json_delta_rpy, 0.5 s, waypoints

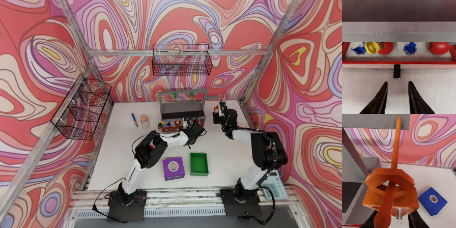R 489 -258 141, 91 12 -39, 14 -99 0, 35. L 395 -35 65, 75 7 -66, 8 -100 -1, 35. Camera -140 69 891, 64 -1 -77, -2 -100 -1

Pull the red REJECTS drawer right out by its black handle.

{"right": {"rotation": {"roll": 0.0, "pitch": 0.0, "yaw": 0.1}, "grip": 0.30}, "left": {"position": {"x": 29.7, "y": 3.3, "z": -20.2}, "rotation": {"roll": -0.1, "pitch": -0.1, "yaw": -0.3}}}
